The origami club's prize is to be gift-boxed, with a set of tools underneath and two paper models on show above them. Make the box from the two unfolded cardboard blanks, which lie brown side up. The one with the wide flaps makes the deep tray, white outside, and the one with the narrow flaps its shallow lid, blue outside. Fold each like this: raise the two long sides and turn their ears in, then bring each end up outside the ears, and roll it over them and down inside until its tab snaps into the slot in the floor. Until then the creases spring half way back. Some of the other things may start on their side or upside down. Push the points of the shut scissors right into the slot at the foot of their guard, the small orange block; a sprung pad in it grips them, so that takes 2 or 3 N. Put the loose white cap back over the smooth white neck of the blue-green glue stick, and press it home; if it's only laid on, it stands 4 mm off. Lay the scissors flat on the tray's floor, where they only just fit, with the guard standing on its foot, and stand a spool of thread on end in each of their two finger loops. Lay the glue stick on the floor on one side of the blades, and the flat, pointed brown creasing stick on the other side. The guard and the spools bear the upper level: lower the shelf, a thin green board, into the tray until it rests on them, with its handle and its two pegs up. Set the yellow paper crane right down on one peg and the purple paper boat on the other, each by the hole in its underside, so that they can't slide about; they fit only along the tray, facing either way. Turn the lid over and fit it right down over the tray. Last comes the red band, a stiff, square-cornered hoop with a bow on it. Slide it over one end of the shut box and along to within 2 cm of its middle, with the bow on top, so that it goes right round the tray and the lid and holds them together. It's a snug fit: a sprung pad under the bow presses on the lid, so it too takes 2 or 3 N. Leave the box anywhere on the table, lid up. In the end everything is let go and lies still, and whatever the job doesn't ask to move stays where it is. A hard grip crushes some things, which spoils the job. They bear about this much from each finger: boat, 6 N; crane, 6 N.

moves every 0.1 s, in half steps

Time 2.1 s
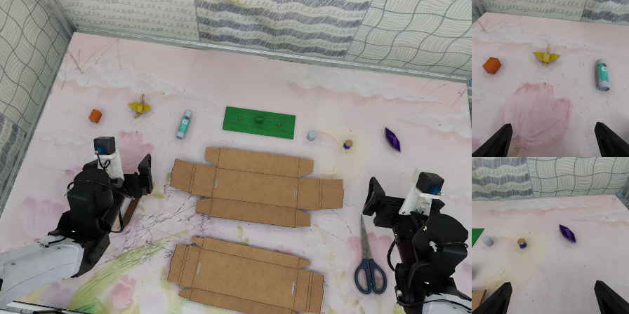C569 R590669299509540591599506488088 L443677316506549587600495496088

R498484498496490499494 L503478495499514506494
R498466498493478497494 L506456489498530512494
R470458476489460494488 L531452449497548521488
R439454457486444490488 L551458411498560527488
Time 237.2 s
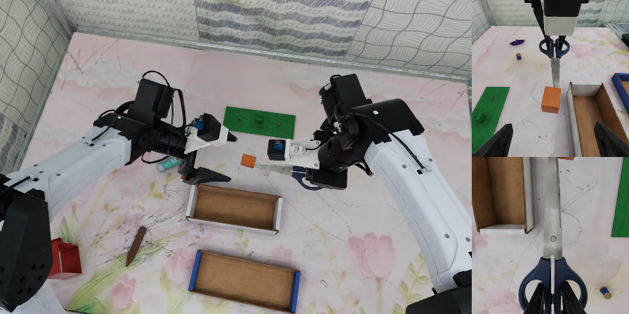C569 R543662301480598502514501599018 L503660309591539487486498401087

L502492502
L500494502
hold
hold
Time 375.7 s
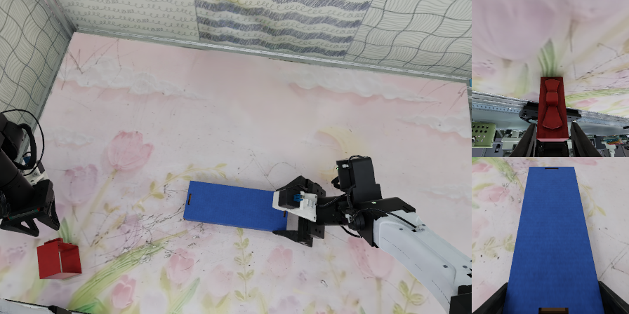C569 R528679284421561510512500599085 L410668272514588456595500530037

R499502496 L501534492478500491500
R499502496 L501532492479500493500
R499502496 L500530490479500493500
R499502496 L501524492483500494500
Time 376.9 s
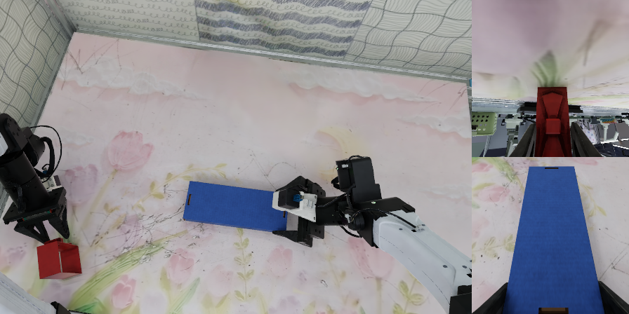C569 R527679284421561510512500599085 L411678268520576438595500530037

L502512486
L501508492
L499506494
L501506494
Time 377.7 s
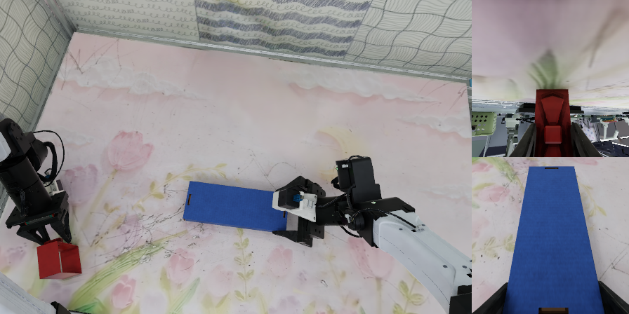C569 R527679284421561510512500599085 L411679267520575437595500530037

hold
hold
hold
hold
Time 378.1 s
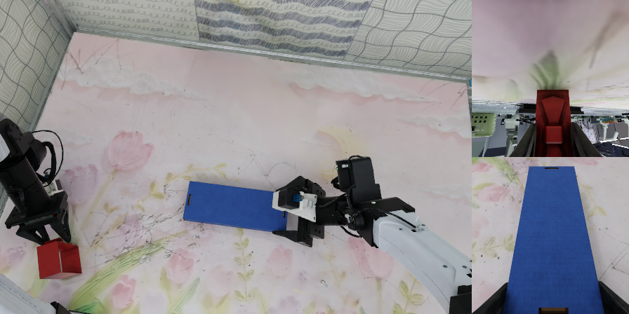C569 R527679284421561510512500599085 L411679267520576438595500531037

hold
hold
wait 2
L502500500500500498494
L502500500500500498494
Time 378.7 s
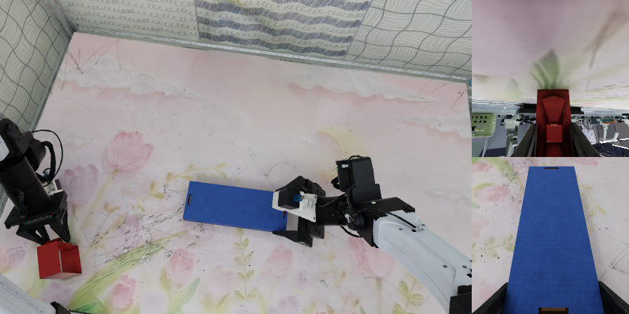C569 R527679284421561510512500599085 L411679267520576438595500531034

L502500500500500498488
L502500500500500498488
L502500500500500498488
L502500500500500500488
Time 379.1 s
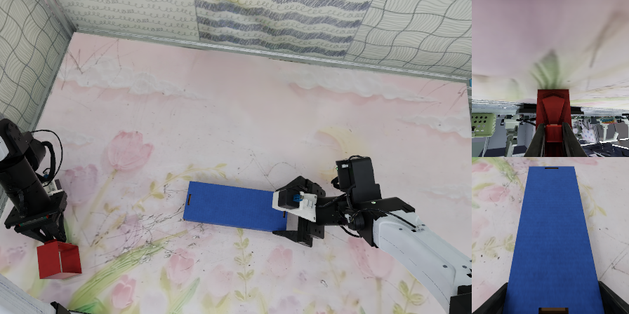C569 R527679284421561510512500599085 L411679267520576438595500531019

L500500500500500500490
L500500498500500500491
L500500500500500500495
R504504497502500498500 L499474504510502500495
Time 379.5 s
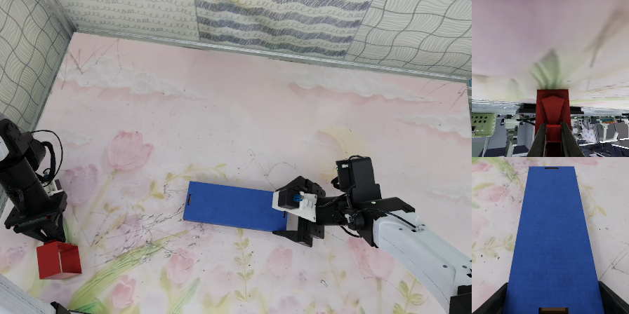C569 R527679284421561510512500599085 L411679267520576438595500531016

R504508497503500493500 L498448510520504501495
R508510497503500491500 L508426523543510504504
R512514496504500487500 L521414529559514505500
R516514496504500485500 L538420535570518506500
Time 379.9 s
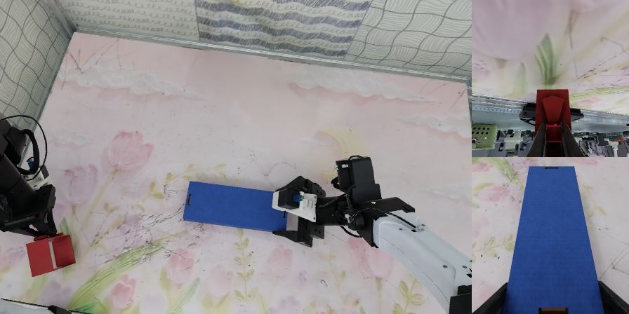C569 R527679284422561510512500599085 L411668270514590459596497527016

R519516495504500485500 L552436539578520504500
R525516494504502485500 L560454548581522504500
R530516496504502487500 L564462559585522503500
R534516497504502489500 L571470570589520503500
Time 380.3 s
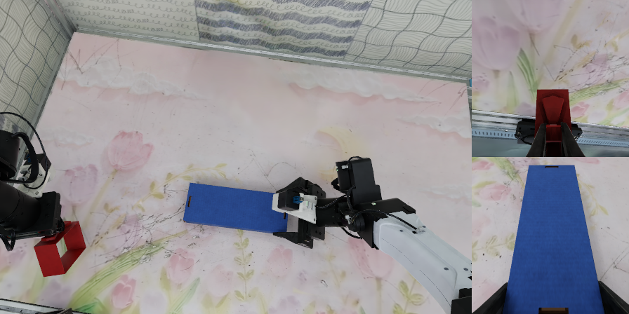C569 R528679283422562510512499599085 L420659272507600496599493511016

R536516499503502491500 L580474577594518504500
R538516498503500491500 L589478582597516501500
R540516498503502493500 L592476587601512501500
R542516500503502493500 L593472595597506501500
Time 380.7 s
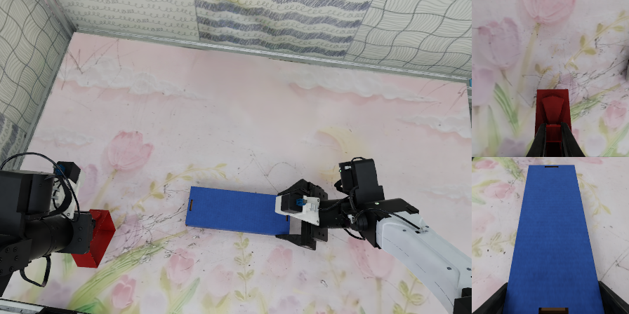C569 R529679282421561508510499600085 L435660275509593535599494491016

R543516504503504493500 L598468598593502498500
R541516506505504493500 L608468597580494496500
R540516508505506493500 L613470590570488491500
R538516508505506493500 L614472584561484487500
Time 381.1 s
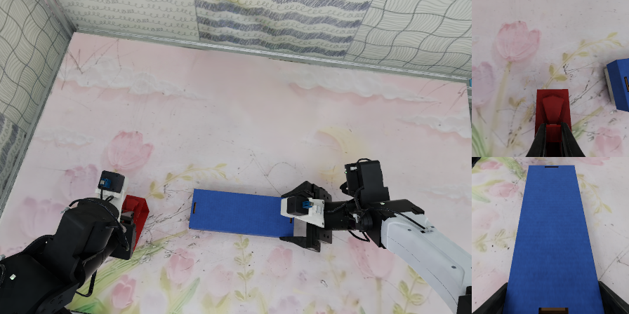C569 R531679281420560507509500600085 L453664281510580559598503479016

R536516511505506491500 L613476578556482483500
R534516511505508491500 L595488565546482483500
R532516513504508489500 L581492554539482480500
R530516514504508489500 L561492545531482479500
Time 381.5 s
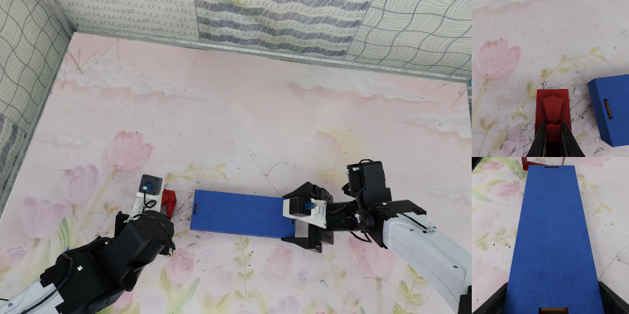C569 R532679281420559507508499600085 L465669285508573568598507480016

R530516514504508489500 L552496537527486480500
R530516514504508489500 L543492532523488480500
R530516514504508489500 L538490527519490481500
R530516514504508489500 L530480526518492483500
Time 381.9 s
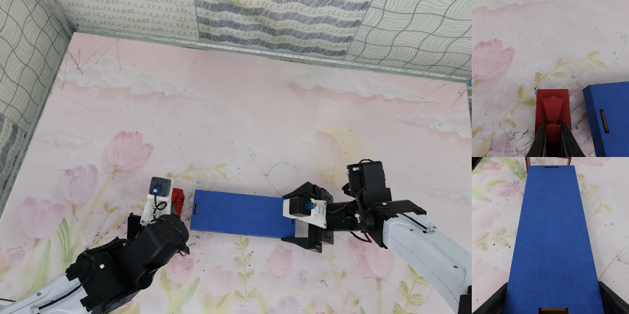C569 R532679281420559507508499600085 L469673287508570571598506484016

R530516514504508489500 L526476524516492483500
R530516514504508489500 L522476523514494486500
R530516514504508489500 L519478521514494486500
R530516514504508489500 L519480519512494488500
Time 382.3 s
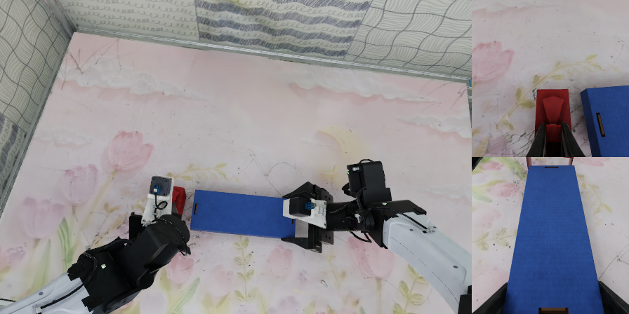C569 R532679280420559507508499600085 L470672287508569572599504485016

R530516514504508489500 L519480519512494488500
R530516514504508489500 L517482518511496490500
R530516514504508489500 L516482514511498490500
R530516514504508489500 L512482510507498493500
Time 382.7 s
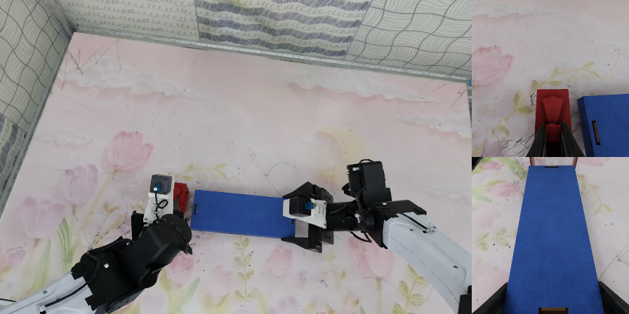C569 R532679280420559507508499600085 L471671289509566575599501487016

R530516514504508489500 L509488507505500495500
R530516514504508489500 L505494503
R530516514504508489500 L502496502
R530516514504508489500
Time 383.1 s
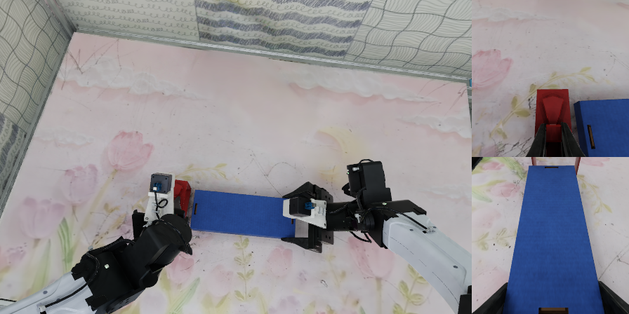C569 R532679280420559507508499600085 L472670290510564576599500487016

R530516514504508489500
R530516514504508489500
R530516514504508489500 L507504491499496504500
R530516514504508489500 L512506486499494504500
R530516514504508489500 L513508482499492506500
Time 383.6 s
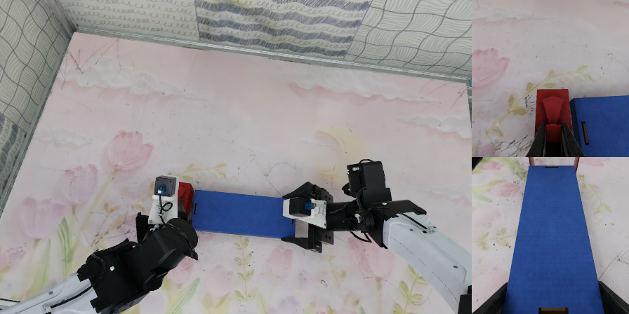C569 R532679280420559507508499600085 L474670288510564576599501487016

R530516514504508489500 L502506490499490504500
R530516514504508489500 L499504494499490504500
R530516514504508489500 L502502498499492504500
R530516514504508489500 L506502497499494504500
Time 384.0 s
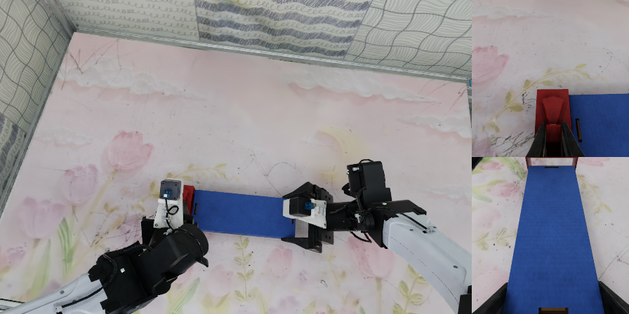C569 R532679280420559507508499600085 L476671287507564576599502489016

R530516514504508489500 L508502497499496504500
R530516514504508489500 L508502497
R530516514504508489500 L506502497
R530516514504508489500
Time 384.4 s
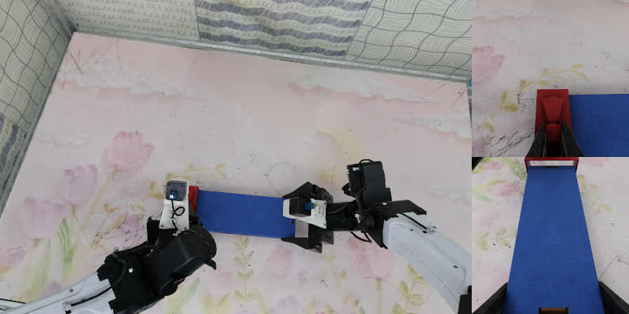C569 R532679280420559507508499600085 L478671287507564576599502490016

R530516514504508489500 L496502499
R530516514504508489500 L494504499
R530516514504508489500 L494504499
R530516514504508489500 L494502499
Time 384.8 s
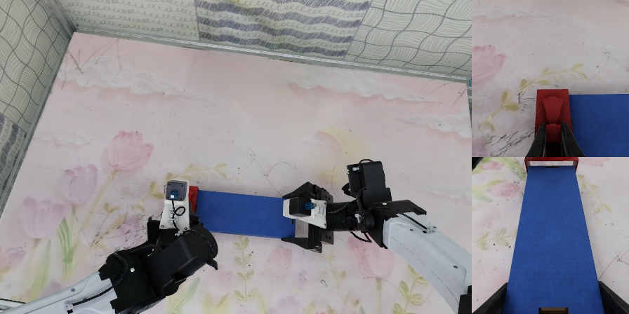C569 R532679280420559507508499600085 L478671287506564576600503491016

R530516514504508489500 L496502499
R530516514504508489500
R530516514504508489500
R530516514504508489500
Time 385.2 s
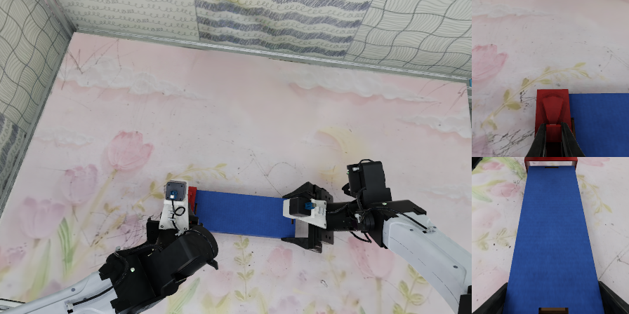C569 R532679280420559507508499600085 L477671286505565576600504491016

R530516514504508489500
R530516514504508489500
R530516514504508489500
R530516514504508489500
R530516514504508489500 L502506500
R530516514504508489500 L502512500
R530516514504508489500 L502516500502500498500
R530516514504508489500 L504518501
R530516514504508489500 L508516501
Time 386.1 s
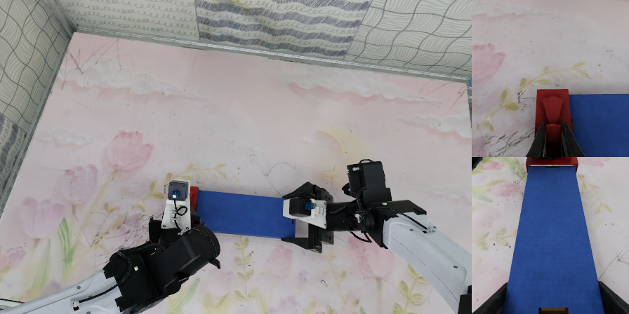C569 R532679280420559507508499600085 L478672287505565576600503491016

R530516514504508489500 L512516498
R530516514504508489500 L516510496499500494500
R531516516504508489500 L521504495499500490500
R531516516504508489500 L530500496498502488500
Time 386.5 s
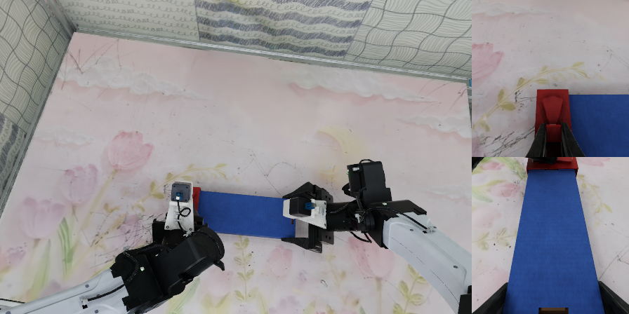C569 R532679280420559507508500600085 L479673287504564577600503492016

R531516516504508489500 L532498495498502488500
R531516516504508489500 L530498496499502490500
R529516516504508489500 L532496495498502488500
R529516516504508489500 L536494497498502486500
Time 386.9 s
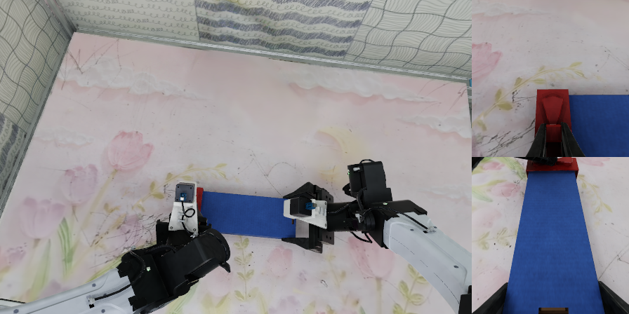C569 R532679280420559507508500600085 L481673287503564577600504493016

R529516516504508489500 L540492496498504484500
R529516516504508489500 L542492496498504484500
R529516516504508489500 L542492496497506482500
R527516516504508489500 L540492496497506482500
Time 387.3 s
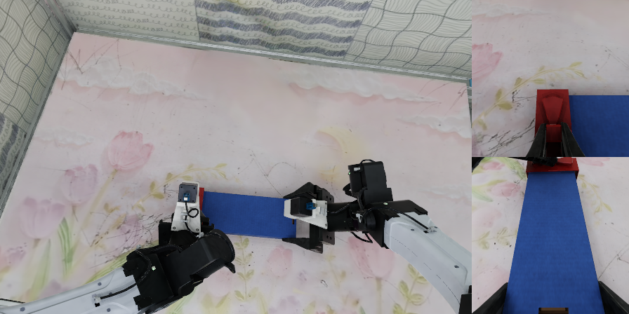C569 R532679280420559507508500600085 L481673287501564577600506494016

R527516516504508489500 L538492496497506480500
R527516516504508489500 L538492496497506480500
R527516516504508489500 L538492496497506480500
R527516516504508489500 L538492496497506480500
R527516516504508489500 L534492497499504482500
R527516516504508489500 L532492497499504482500
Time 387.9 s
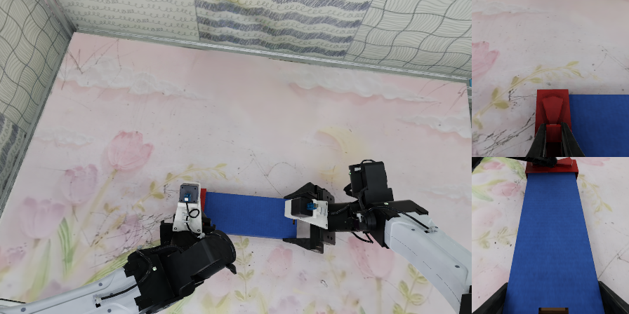C569 R532679280419559507508500600085 L483673286504565576600503493016

R525516516504508489500 L526492500500504486500
R523516517504508489500 L515492504501502492500
R523516517504508489500 L507492505
R523516517504508489500 L503492506
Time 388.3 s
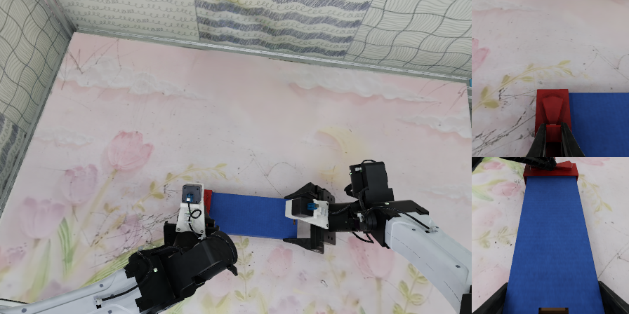C569 R533679280419559507508500600085 L486673285508565575600498491016

R523516517504508489500 L503492506
R523516519504508489500 L501492504
R523516519504508489500 L499492504
R523516519504508489500 L499494504
R523516519504508489500 L499494504
R523516517504508489500 L499496504
R523516517504508489500 L499496504
R523516517504508489500 L499496504
R523516519504508489500 L499496504
R523516517504508489500 L498496502
R523516517504508489500 L498496502
R523516517504508489500 L498496502
R523516517504508489500 L498496502
R523516517504508489500 L498496502
R523516517504508489500 L515496504
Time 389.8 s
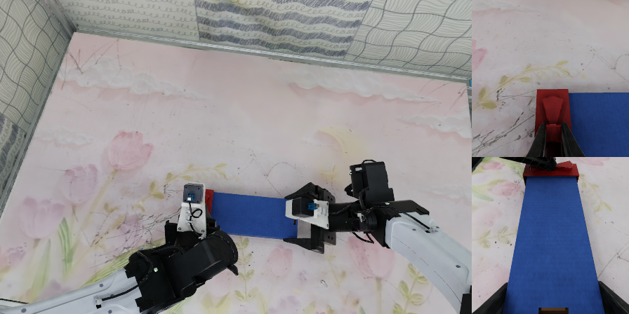C569 R533679280419559507508500600085 L486673286509565575600498490016

R523516517504508489500 L531496505502500498500
R519514517504508487500 L543498506
R513514518504508487500 L547502501500502498500
R507510519502506488500 L550502498
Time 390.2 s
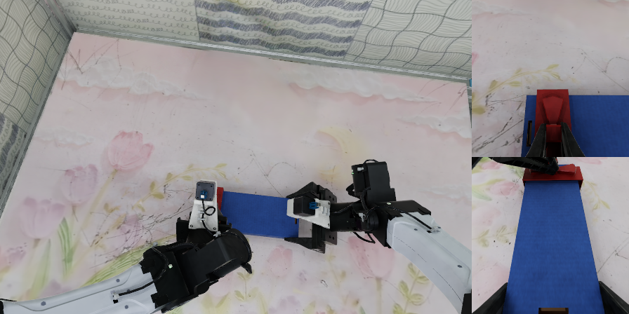C569 R533680281420559508510500600085 L491673287509565576599499489016

R503510518502506488500 L553502500499502494500
R499508518502506488500 L553500500499502494500
R494508517502504490500 L553500500499502494500
R493506517502504490500 L557498501501502492500
